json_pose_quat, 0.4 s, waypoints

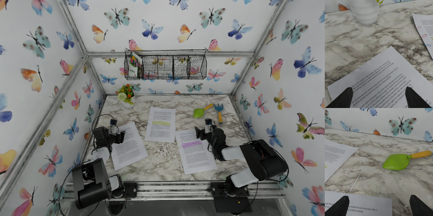R 358 -208 93, 91 22 -34, 25 -97 3, 89. L 324 351 94, 81 -16 -56, -21 -98 -4, 76. Camera -123 67 890, 63 -1 -78, -1 -100 0
{"right": {"position": [0.358, -0.208, 0.093], "rotation": [0.058, -0.810, -0.112, -0.572], "gripper": 0.089}, "left": {"position": [0.324, 0.351, 0.094], "rotation": [0.034, 0.878, -0.104, 0.467], "gripper": 0.076}}

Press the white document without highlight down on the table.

{"right": {"position": [0.353, -0.138, 0.094], "rotation": [0.100, -0.819, -0.178, -0.536], "gripper": 0.083}, "left": {"position": [0.291, 0.363, 0.083], "rotation": [0.091, 0.904, -0.264, 0.324], "gripper": 0.062}}
